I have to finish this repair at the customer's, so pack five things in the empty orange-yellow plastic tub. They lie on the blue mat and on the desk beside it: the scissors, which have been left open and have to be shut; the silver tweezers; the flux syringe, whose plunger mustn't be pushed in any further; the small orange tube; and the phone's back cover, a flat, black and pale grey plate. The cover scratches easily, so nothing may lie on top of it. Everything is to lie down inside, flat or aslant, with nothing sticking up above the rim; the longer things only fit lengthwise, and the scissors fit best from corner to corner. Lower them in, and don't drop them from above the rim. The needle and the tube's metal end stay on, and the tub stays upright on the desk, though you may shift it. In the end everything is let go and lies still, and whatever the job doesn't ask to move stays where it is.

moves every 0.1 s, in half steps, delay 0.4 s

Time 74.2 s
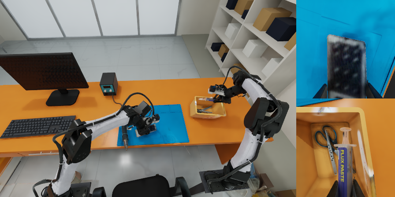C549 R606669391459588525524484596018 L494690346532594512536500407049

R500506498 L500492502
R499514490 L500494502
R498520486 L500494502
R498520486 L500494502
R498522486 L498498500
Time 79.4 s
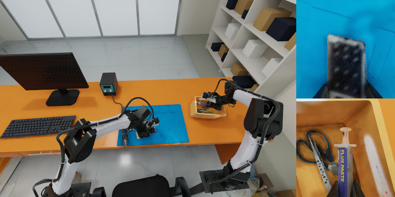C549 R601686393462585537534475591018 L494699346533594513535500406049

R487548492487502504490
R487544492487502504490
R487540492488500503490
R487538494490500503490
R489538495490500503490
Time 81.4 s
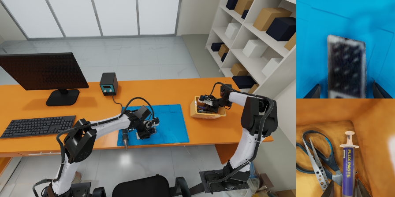C549 R599695393462586533535480592029 L494699346534593512535500406067

R512330536518500498500 L453386504507478491500
R512352536522500499500 L457392507507478491500
R508362531525500497500 L446408512509474493500
R502378514516500500500 L433436506504472497500
R499372510514500500500 L418448498502470500500
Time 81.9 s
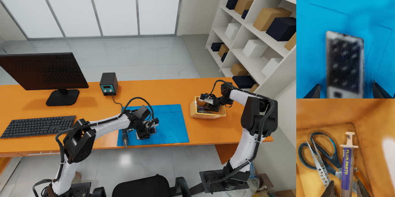C549 R598689392461587529535485592029 L493697345533594511536499407067

R500386516518500498500 L438446509506476499500
R474410501516494498500 L437440508508474497500
R446434481510490499500 L425444503508472499500
R427444471506488499500 L413444501506468499500
R424452462504488499540 L412440507508468499500
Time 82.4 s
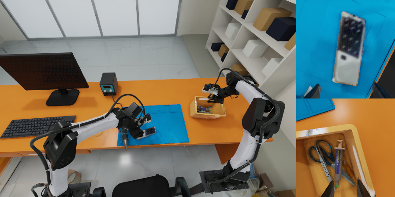C549 R599669395461587532535482592029 L481686343533593516549497413067

R427468453498488498540 L415442504508468499500
R431478451496490498524 L415448502508468499500
R431480453496490498506 L413450501510466499500
R431478453498490498500 L411452501510466499500
R433476453498490498500 L411452499508466499500
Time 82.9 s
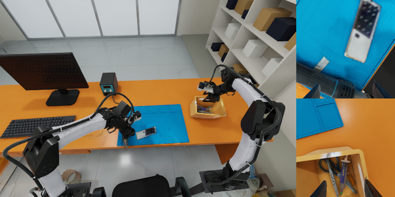C549 R585664390458587527526483595067 L467680341530593521562497422067

R431476455500490498500 L409452499508468499500
R431478457500488498500 L409454499508466499500
R432478459500490498500 L414456497508468499500
R432480461500490498500 L412456495508468501500
R432482459500490498500 L410458495508468501500
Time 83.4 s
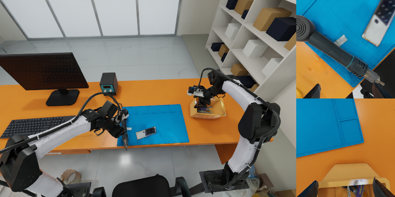C549 R569665382457589518516488598073 L452675339527593527575498434067

R434484460502490498500 L412458495510468501500
R434488460502490498500 L416460496508474501500
R434488464502490498500 L418462494508480503500
R435488468502490500500 L424466493506484503500
R435494470502490500500 L448472494506490503500
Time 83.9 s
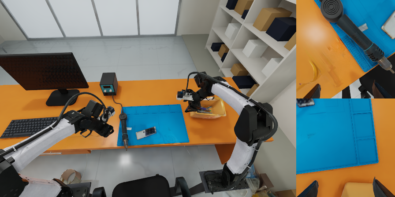C549 R552667374458590509505492600073 L437669338522592533586498449067

R433502472502490500500 L472480497506498503500
R433508472500490498500 L484484496506500503500
R433518472498490498500 L484486496506500503500
R431524473497490496500 L484486496
R432520478498490498500 L486484496506500503500
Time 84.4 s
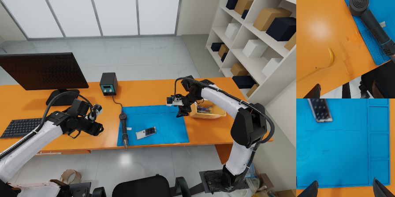C549 R537668366458591504495493600073 L426665337518591536591498459067

R428514481500490498500 L490486499
R425506485504490500500 L492492499
R425502487504490502500 L494496499
R423504485502488500500 L496498500
R421508486502488500500
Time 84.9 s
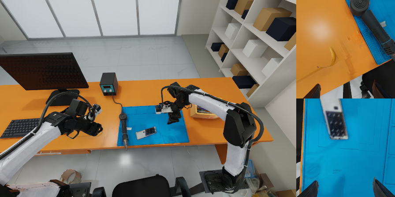C549 R524675358461592496486499599073 L425664337518591537591499458067

R426508483502488500500
R428512479500488500500
R430512481502490500500
R435510486502490500500
R451504492502494500500
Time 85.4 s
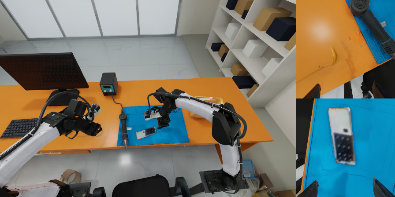C549 R507680351464593490475501597073 L424664336518591538591500458067

R468508500502496502500
R479510505
R483514508504498502500
R485514506
R487514504
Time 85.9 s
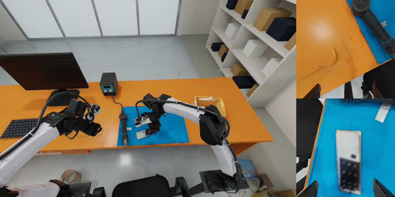C549 R497686346467593485468504595073 L424664336517591538591500458067

R489512505
R494514503502498500500
R494518501
R496520500
R498514500
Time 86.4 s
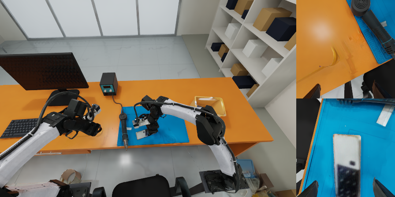C549 R494689346466593486467503594073 L424664336517591538591500458067

R500508500
R502506500
R502506502
R502506502
R502506502
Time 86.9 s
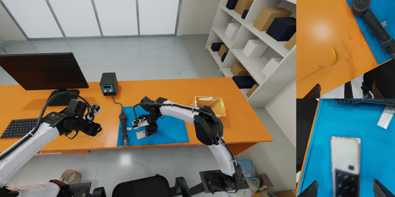C549 R493691346466593486467502594073 L424664336517591538591500458067

R502506500
R502504500
hold
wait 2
R500512500500498500500
R500522500
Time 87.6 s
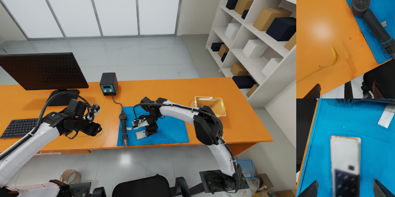C549 R493692346467593486467502594073 L424664336517591538591500458067

R502528500
R502526500498496500500
R502514500
R500512500
R500510502
R502514502
R502516500
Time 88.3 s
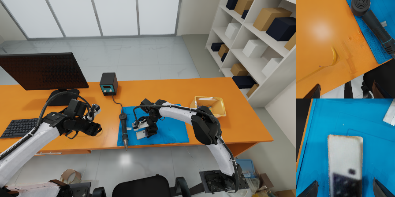C549 R494696346467593485466503594073 L424664336517591538591500458067

R502512500
R502504500
R504504500
R502504500
R502504500
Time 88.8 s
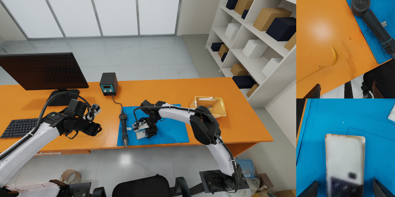C549 R493699347467593486466502594073 L424664336517591538591500458067

R504504500
R502504500
R502504498
R500504498
R500504496
R500504496498500500460
R500504496498500500460
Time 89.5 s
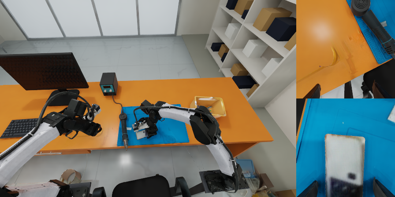C549 R493699347467593486465502594073 L424664336517591538591500458067

R502504496498500498460
R502502498498500498460
R502502498498500498460
R502502498500500500460
hold
